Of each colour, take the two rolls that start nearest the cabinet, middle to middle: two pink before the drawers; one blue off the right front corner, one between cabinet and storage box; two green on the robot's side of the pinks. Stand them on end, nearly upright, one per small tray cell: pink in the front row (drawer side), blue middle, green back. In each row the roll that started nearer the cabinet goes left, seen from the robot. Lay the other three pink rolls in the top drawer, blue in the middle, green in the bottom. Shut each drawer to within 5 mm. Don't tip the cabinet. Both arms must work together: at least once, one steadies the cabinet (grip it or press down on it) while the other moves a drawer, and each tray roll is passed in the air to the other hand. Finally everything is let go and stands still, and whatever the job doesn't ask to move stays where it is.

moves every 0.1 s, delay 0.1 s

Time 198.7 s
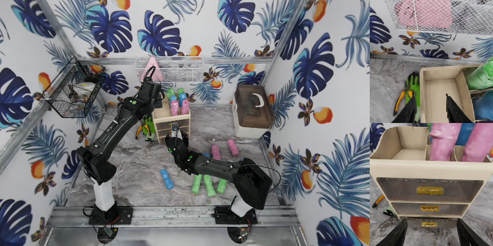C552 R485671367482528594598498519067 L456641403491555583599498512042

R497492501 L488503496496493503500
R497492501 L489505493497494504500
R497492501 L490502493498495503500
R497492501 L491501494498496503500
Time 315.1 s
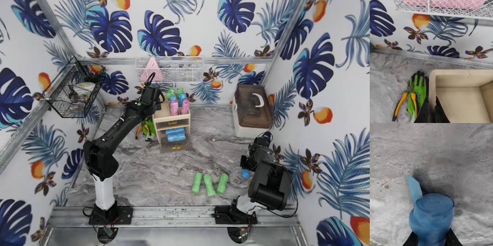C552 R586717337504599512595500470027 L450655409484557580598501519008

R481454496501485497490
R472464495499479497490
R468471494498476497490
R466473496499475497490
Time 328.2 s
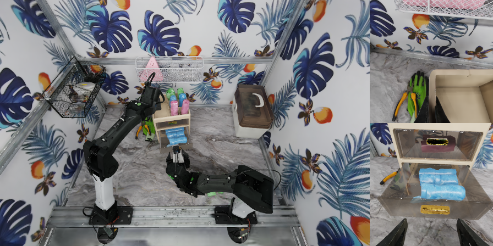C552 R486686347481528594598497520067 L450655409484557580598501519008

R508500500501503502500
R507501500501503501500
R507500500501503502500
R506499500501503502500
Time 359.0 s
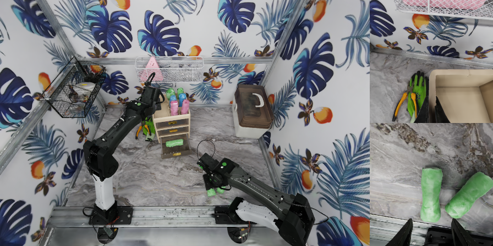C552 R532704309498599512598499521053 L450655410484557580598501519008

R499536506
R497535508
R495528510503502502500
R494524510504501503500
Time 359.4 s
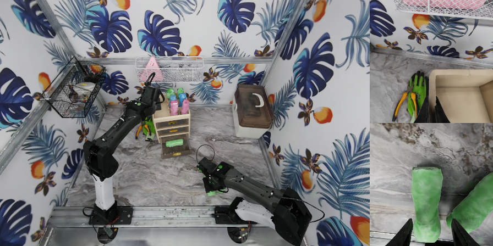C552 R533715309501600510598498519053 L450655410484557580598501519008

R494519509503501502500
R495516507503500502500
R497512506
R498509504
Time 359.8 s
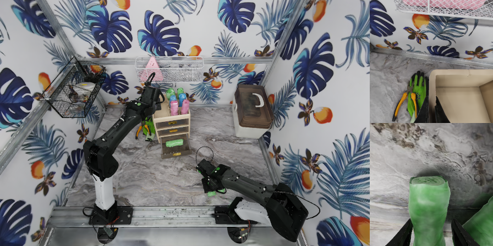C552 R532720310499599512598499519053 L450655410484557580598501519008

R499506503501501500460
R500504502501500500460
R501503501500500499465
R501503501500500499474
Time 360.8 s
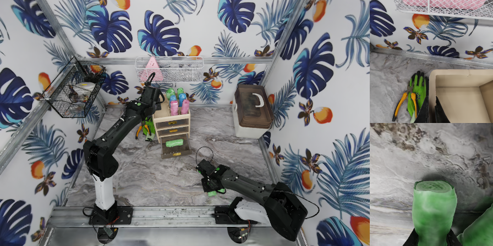C552 R532718311498599512598499519027 L450655410484557580598501519008

R493448508503487499490
R492454510503480496490
R489466514503474493490
R485473519503471492490
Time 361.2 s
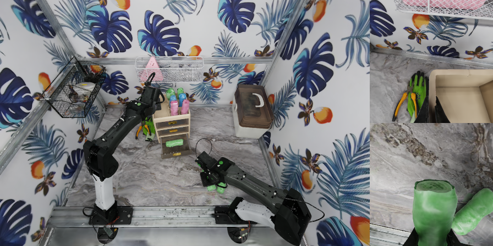C552 R527703315495599516595500531027 L450655410484557580598501519008

R480478526504470492490
R476479530505469494490
R474481533506469495490
R473483534506468495490
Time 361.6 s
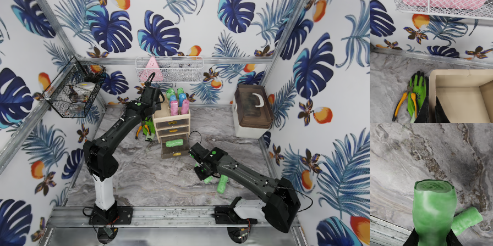C552 R520697323495598517583494556027 L450655410484557580598501519008

R472485535507468495490
R471486537507468496490
R470487538507469496490
R469488539507469497490
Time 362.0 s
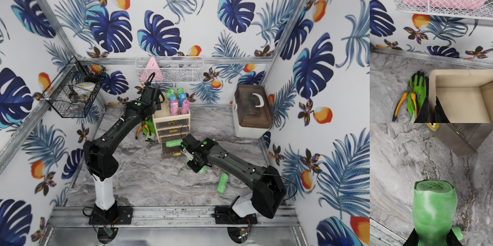C552 R511693333494598519562489578027 L450655410484557580598501519008

R468490540507469497490
R468491539507469497490
R468492539507469498490
R467493538507468498490
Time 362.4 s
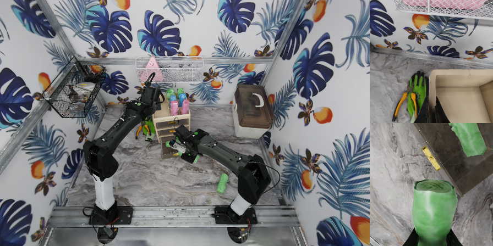C552 R501691345492597522537483591027 L450655410484557580598501519008

R468495538506469498490
R468496535506470498490
R476498526504476499490
R480500520503479499490
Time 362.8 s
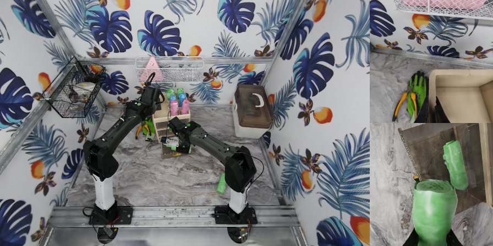C552 R492691356488596524511477597027 L450655410484557580598501519008

R482500518503482499490
R482500518502484500490
R485502515502486500490
R488502512501488500490
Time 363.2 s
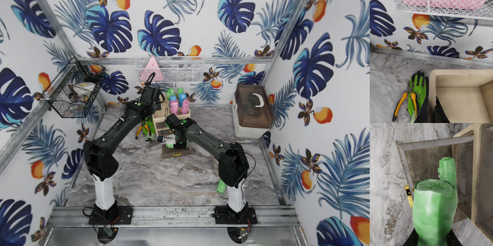C552 R488691361486596525497475597027 L450655410484557580598501519008

R491501508501491500490
R490501508501492501490
R491502508500493501490
R490503509500492501490
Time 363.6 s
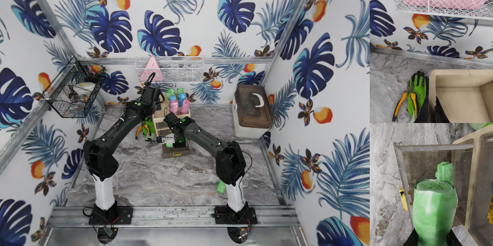C552 R486692363485596524490474596027 L450655410484557580598501519008

R490503510500492501490
R491503508500493501490
R492502505500495501490
R494501503500497501490
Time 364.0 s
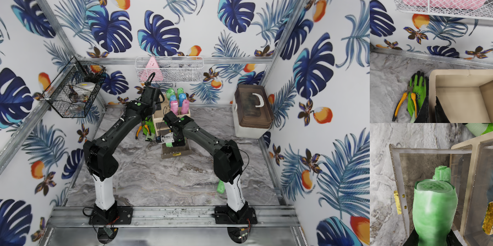C552 R485693365484596524484474595027 L450655410484557580598501519008

R495500503
R494500503
R495500503
R495500503
R495500502
R495500502
R495501502
R495500502
R495500502
R495500502
R495500502
R495500502
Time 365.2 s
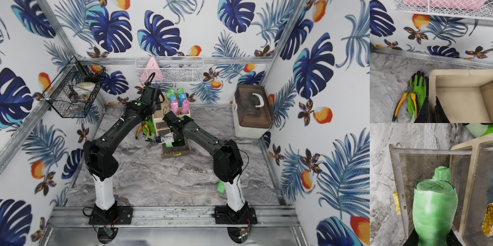C552 R485693365484596524484473595027 L450655410484557580598501519008

R495501502
R497501501
R498501500
hold
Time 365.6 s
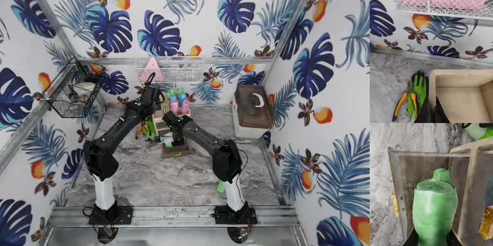C552 R484693365483596524483474595027 L450655410484557580598501519008

hold
R499505500499499500490
R499511500498499500490
R498523500496499500490
R498534501494500499490
R499538502495500499490
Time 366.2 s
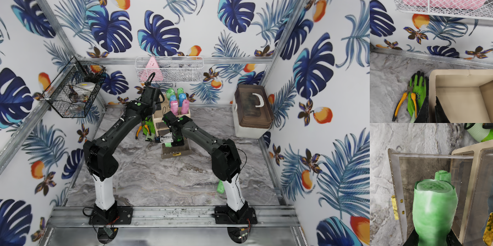C552 R483697366483596521482476595027 L450655410484557580598501519008

R500538502496500499490
R500530504499500500490
R499524507502500501490
R498517511506500502490
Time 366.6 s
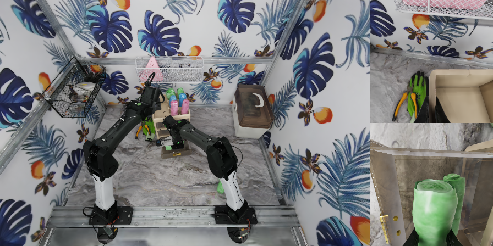C552 R483706366484597519482479596027 L450655410484557580598501519008

R498514514508500502490
R499510512507500501490
R500504514509501501490
R501502514509501501490
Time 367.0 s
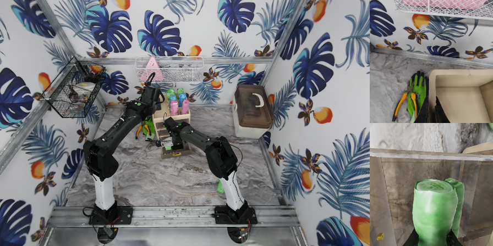C552 R481709369481595524482473595027 L450655410484557580598501519008

R502502513509501500490
R502499514510501501490
R503498511508501500490
R504498510508501500490
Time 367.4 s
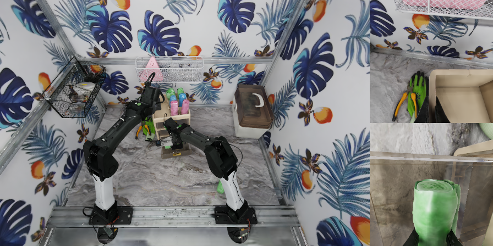C552 R480711372480593530482467593027 L450655410484557580598501519008

R504496510508501500490
R504496508507501500490
R505495506505501500490
R505495503504502500490
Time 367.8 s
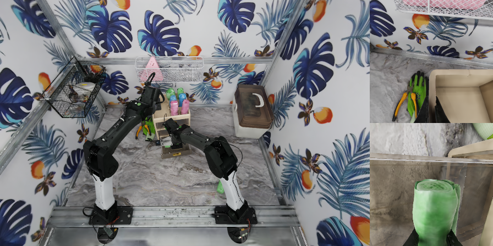C552 R480711374480592533482463591027 L450655410484557580598501519008

R506495502503502500490
R506495502503502500490
R506495502503502500490
R506495502503502500490
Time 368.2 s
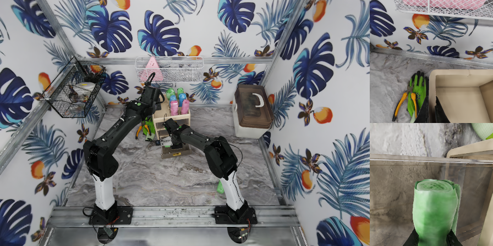C552 R480711374479592534482463591027 L450655410484557580598501519008

R506495501503502499490
R506495501502502499490
R506495501
R506495501
R506495501
R506495501
R506495501
R505495500
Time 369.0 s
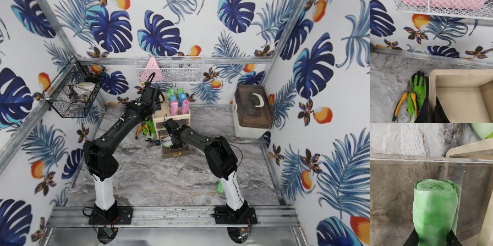C552 R480711374480592534482462591027 L450655410484557580598501519008

R504495501
R502496501
R501496501
R500496500
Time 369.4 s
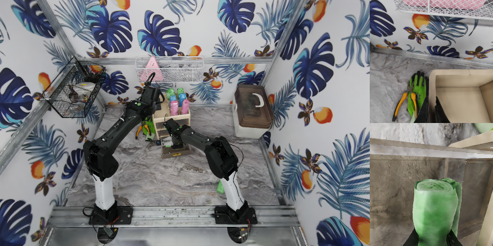C552 R481711375481592535483462591027 L450655410484557580598501519008

R500496500
R499495500
R499496500
R499495500
R499495500
R499495500
R499495500501500502517
R499495500501500502517
R499496500501500502515
R497496501
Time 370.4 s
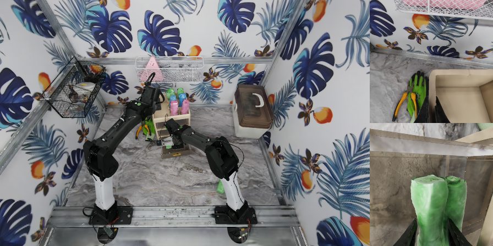C552 R482710375481592535483462591042 L450655410484557580598501519008

R497497500
R497498500
R498490496
R498482492
R500469486
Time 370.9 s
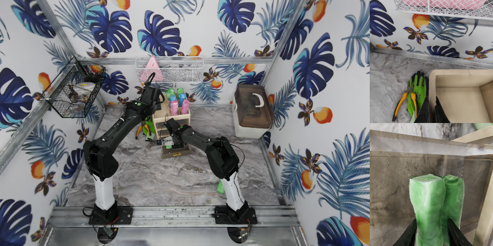C552 R482709375481591536483461590042 L450655410484557580598501519008

R501459480499502501500
R502457478498510502514
R500459478497517504514
R505467476496523505507
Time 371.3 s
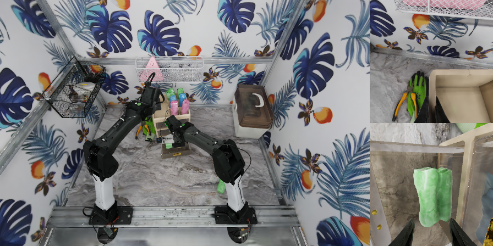C552 R484696370482591538490460591055 L450655410484557580598501519008

R512476474495526505500
R520483472494529505500
R524489470494530505500
R527498468493530505500
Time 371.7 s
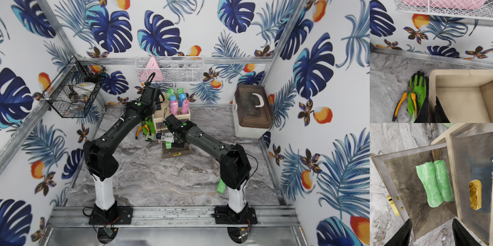C552 R489688363486591539516463592055 L450655410484557580598501519008

R528503469494530505500
R528505470494530505500
R527505471495530506500
R526505472495530506500
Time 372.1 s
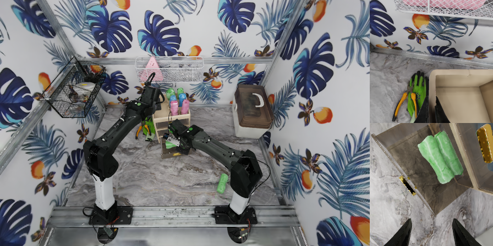C552 R499688354493593537543469585055 L450655410484557580598501519008

R527506472495530506500
R527507472495530506500
R528509472495530505500
R529510473495530505500
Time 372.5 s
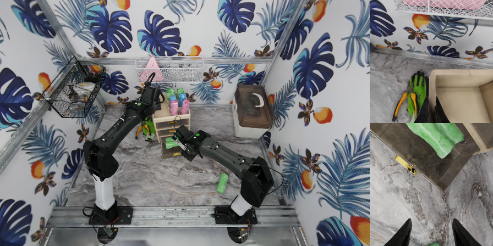C552 R508689345498594534567476571055 L450655410484557580598501519008

R529510473496530505500
R530511474495531505500
R530511474495531505500
R531511475495531505500
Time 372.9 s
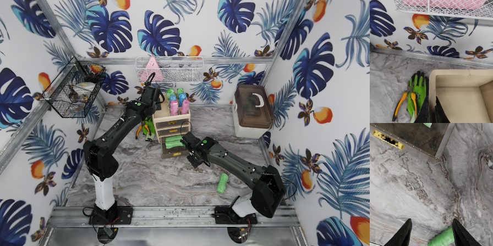C552 R517692336502595531585482550055 L450655410484557580598501519008

R531512474495530505500
R531513473494530505500
R530513473494530506500
R530514472493530506500
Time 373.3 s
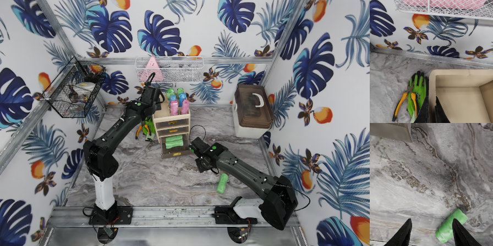C552 R528695329505596527597488523055 L450655410484557580598501519008

R529514472493529506500
R529514472493529505500
R526513473493527505500
R518510479493520504500
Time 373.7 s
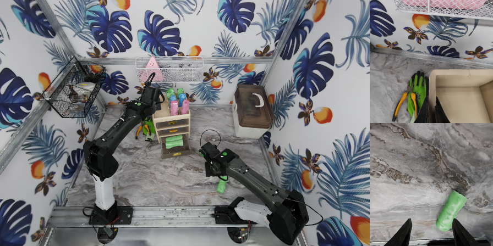C552 R538698322506597522600495495055 L450655410484557580598501519008

R515509482494517503500
R514508484494515502500
R514508484494514502500
R512507486494512502500
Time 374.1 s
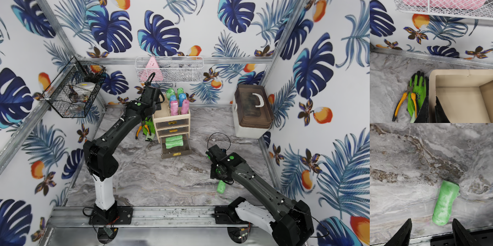C552 R543699318506598519598498478055 L450655410484557580598501519008

R509506487494509502500
R507506488495507501500
R507505489495507501500
R507504489495507501500
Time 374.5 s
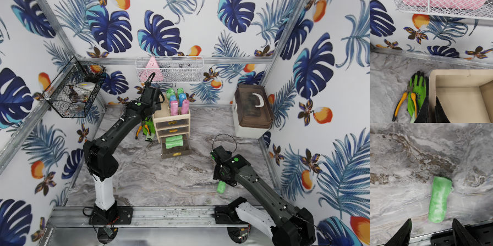C552 R546700316505598517595500470055 L450655410484557580598501519008

R508504490495507501500
R506504490495505500500
R504504491495503500500
R501504493495502500500
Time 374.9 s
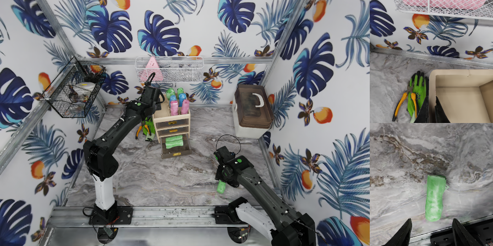C552 R548700315505599516594501465055 L450655410484557580598501519008

R500504494496501500500
R500504494496501499500
R500504495496501499500
R500504495496501499500
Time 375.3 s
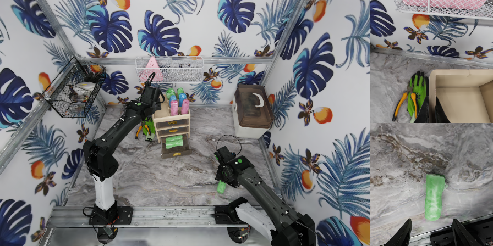C552 R548700314505599516593501464055 L450655410484557580598501519008

R500504495496501499500
R500504495496500499500
R501504495496500499500
R501504495496500499500
R500504495496500499500
R500504495496500499500
R500504495496500499500
R500504495496500499500
R500504495496500499500
R500503495496500499500
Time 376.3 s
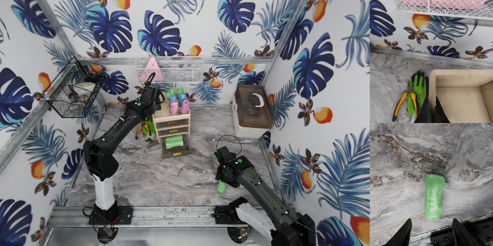C552 R548700314505599515593501463055 L450655410484557580598501519008

R500503496
R500501498
hold
hold
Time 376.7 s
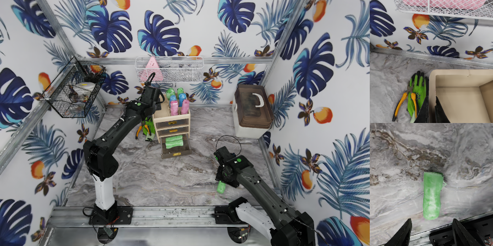C552 R549701313506599513593499463055 L450655410484557580598501519008

R500506500
R501511500499502500500
R502523502500503500500
R503531505501505501500
R502534508502505501500
R500532512504503502500
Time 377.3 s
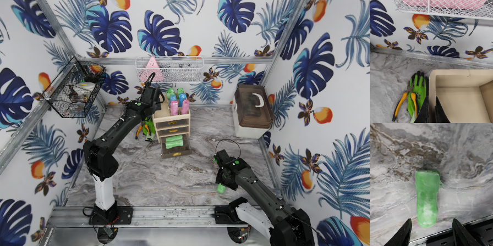C552 R551711311508599508591496459055 L450655410484557580598501519008

R497526515505501502500
R496522515505501502500
R496516514505500502500
R496514512505500502500
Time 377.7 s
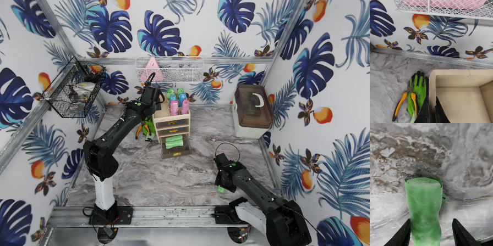C552 R551719312508599508591496458055 L450655410484557580598501519008

R497509511505499502500
R497507509504499501500
R497503508503499501460
R498502505502499501460
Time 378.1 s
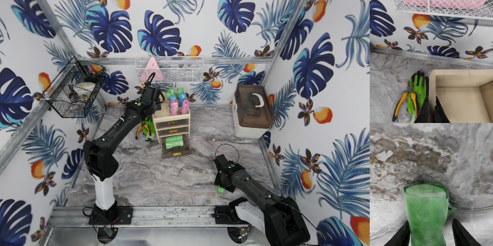C552 R550721314506599511590499457038 L450655410484557580598501519008

R500502504501499500463
R501502502501499500474
R501502502500499499474
R501502501500499499474
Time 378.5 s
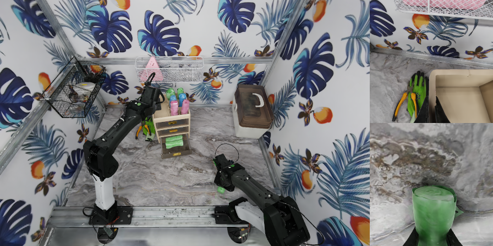C552 R550721314506599512590500457027 L450655410484557580598501519008

R501492500
R500481499
R498465501501496499490
R495451504502493499490
R491450508503485498490
R489457508502479496490
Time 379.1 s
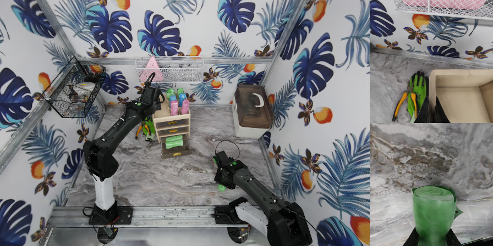C552 R548710316504599514592501462027 L450655410484557580598501519008

R487468510501474494490
R484474514502472494490
R480477519503471494490
R477477523505470495490
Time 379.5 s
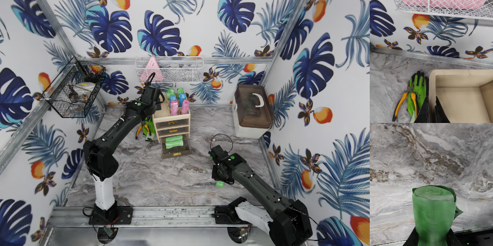C552 R542702318504599514599498486027 L450655410484557580598501519008

R475479526506470495490
R473480528506470495490
R472482529506470496490
R471482530507470496490
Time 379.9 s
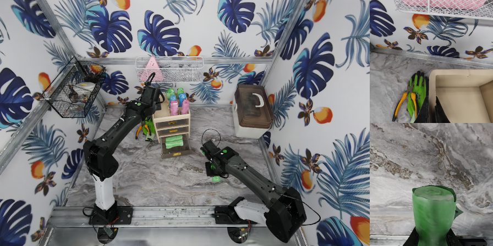C552 R533698325504599517598493518027 L450655410484557580598501519008

R470483531507469497490
R468484532508469497490
R467485533508469497490
R467485533508468497490
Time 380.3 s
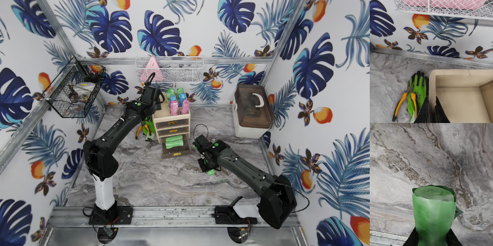C552 R526695331502598519590490542027 L450655410484557580598501519008

R466486533508468498490
R466486533508468498490
R465487532507468498490
R463487532507468498490
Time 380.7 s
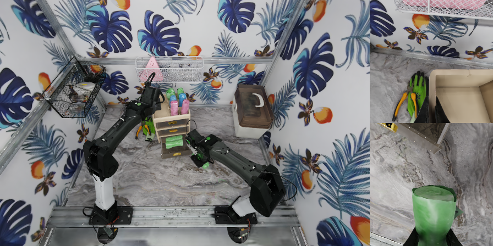C552 R517694339499598522574486565027 L450655410484557580598501519008

R462488531507468499490
R462489530507468499490
R462490530506468499490
R461490530506467499490
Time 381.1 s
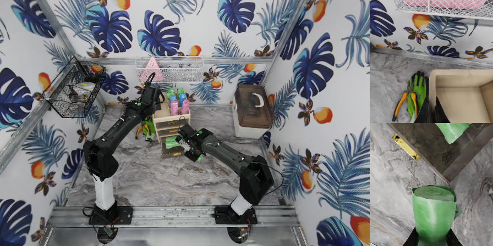C552 R508692347496597524552481583027 L450655410484557580598501519008

R461491530506467500490
R461492528505467500490
R461493527505467500490
R462494525505468500490
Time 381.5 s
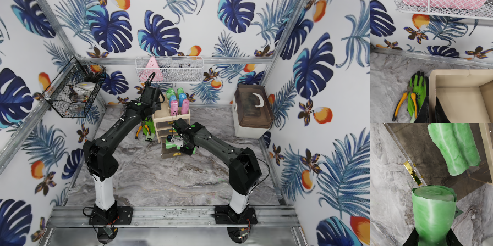C552 R498692356492597525526478594027 L450655410484557580598501519008

R471495518504475500490
R474496515503478500490
R477497513503480500490
R477497513503482501490
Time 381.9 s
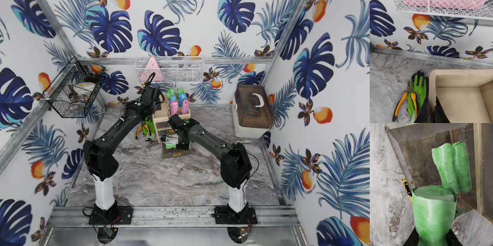C552 R492692361488596525506476597027 L450655410484557580598501519008

R480498510502484501490
R482497509502486501490
R483497508502488501490
R484498508502489501490
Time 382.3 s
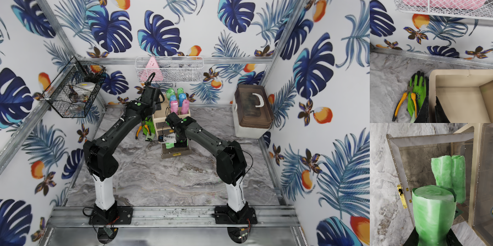C552 R489693363487596524494475597027 L450655410484557580598501519008

R484500507502489502490
R484500507501489502490
R485499506501491502490
R486497506502493503490
